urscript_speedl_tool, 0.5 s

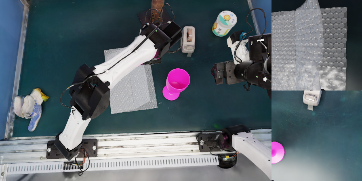R 306 611 270, -10 87 48, 98 0 20, 95. L 26 726 365, -20 93 31, 98 17 12, 8. Camera 831, 0 95 30, 100 0 0

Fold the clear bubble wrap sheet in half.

speedl(in_tool([0.000, 0.000, 0.001, 0.00, 0.00, 0.00]), a=5) # right
rq_move(0) # right
speedl(in_tool([0.000, 0.001, 0.001, 0.00, 0.00, -0.01]), a=5) # left
rq_move(198) # left
